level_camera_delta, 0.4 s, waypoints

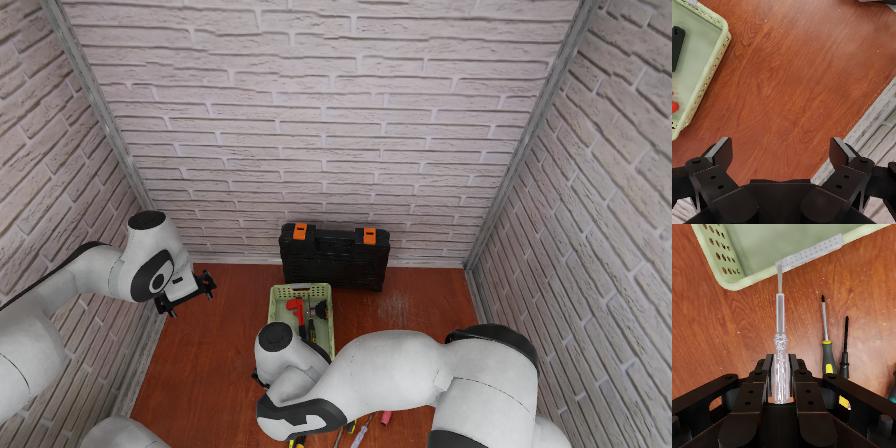R -146 1006 339, -10 99 2, 95 10 -31, 13. L -370 843 497, 0 100 0, -83 0 -56, 85. Camera 1157, 1 73 69, 100 -1 0

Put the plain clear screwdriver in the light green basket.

R503497632501476513488 L500500500500500500500
